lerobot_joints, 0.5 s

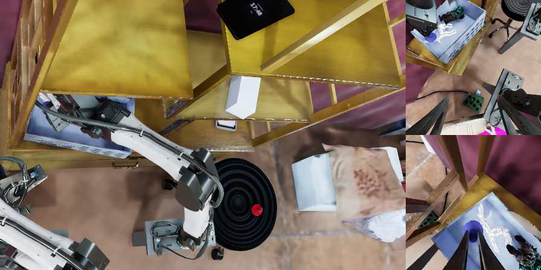R joints 48 121 99 -38 7 9, 366 161 106, 42 30 -86, 61 -79 1, 14. L joints 52 69 57 -95 33 119, 143 255 172, 27 -53 -81, -88 -47 1, 79. Camera 4 344 1217, 22 -47 -85, -11 -88 46
{"right_j1.pos": 47.9, "right_j2.pos": 121.1, "right_j3.pos": 98.6, "right_j4.pos": -37.6, "right_j5.pos": 6.6, "right_j6.pos": 8.6, "right_grip.pos": 15, "left_j1.pos": 51.6, "left_j2.pos": 69.3, "left_j3.pos": 57.0, "left_j4.pos": -95.1, "left_j5.pos": 32.6, "left_j6.pos": 118.8, "left_grip.pos": 86}

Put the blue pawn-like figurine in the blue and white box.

{"right_j1.pos": 48.0, "right_j2.pos": 119.0, "right_j3.pos": 97.6, "right_j4.pos": -39.0, "right_j5.pos": 4.9, "right_j6.pos": 6.7, "right_grip.pos": 8, "left_j1.pos": 51.6, "left_j2.pos": 69.3, "left_j3.pos": 57.0, "left_j4.pos": -95.1, "left_j5.pos": 32.6, "left_j6.pos": 118.8, "left_grip.pos": 86}
